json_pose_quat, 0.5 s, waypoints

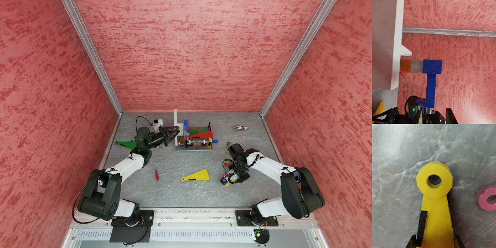R 193 -237 34, -4 -3 -100, 87 49 -5, 39. L 358 92 265, 52 -85 -2, 1 -2 100, 24. Camera -126 56 892, 64 -1 -77, 0 -100 1
{"right": {"position": [0.193, -0.237, 0.034], "rotation": [0.009, -0.504, -0.863, 0.021], "gripper": 0.039}, "left": {"position": [0.358, 0.092, 0.265], "rotation": [0.674, 0.687, 0.193, 0.192], "gripper": 0.024}}

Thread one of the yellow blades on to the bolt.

{"right": {"position": [0.186, -0.236, 0.018], "rotation": [0.019, -0.498, -0.867, 0.019], "gripper": 0.000}, "left": {"rotation": [0.674, 0.687, 0.192, 0.193], "gripper": 0.025}}
